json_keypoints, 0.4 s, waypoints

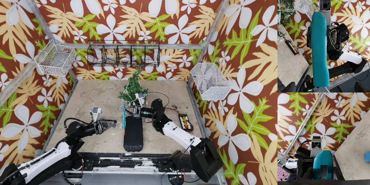R 234 -3 290, 16 99 2, 57 -8 -82, 30. L 164 63 262, 27 -95 14, -53 -3 85, 75. Camera -141 -85 890, 64 1 -77, 1 -100 0
{"right": {"points": [213.8, -120.9, 287.4, 219.1, -0.6, 310.7, 247.9, -4.4, 269.7]}, "left": {"points": [131.5, 177.7, 245.5, 139.1, 62.0, 302.0, 189.5, 64.9, 221.8]}}

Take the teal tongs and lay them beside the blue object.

{"right": {"points": [208.3, -122.4, 305.1, 219.5, -4.3, 326.3, 232.3, -4.5, 310.9]}, "left": {"points": [130.2, 177.1, 251.0, 136.4, 64.3, 313.3, 189.5, 63.7, 235.0]}}
